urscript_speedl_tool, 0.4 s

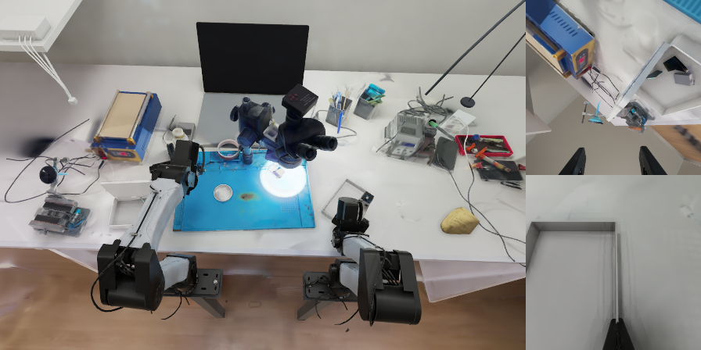R 326 910 395, 46 66 59, 78 1 -63, 2. L -317 744 438, -70 61 37, 18 65 -74, 47. Camera 928, 1 85 52, 100 -1 0

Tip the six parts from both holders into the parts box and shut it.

speedl(in_tool([-0.001, -0.001, -0.001, 0.00, 0.00, 0.00]), a=5) # right
rq_move(255) # right
speedl(in_tool([0.000, 0.000, 0.000, 0.00, 0.00, 0.00]), a=5) # left
rq_move(131) # left
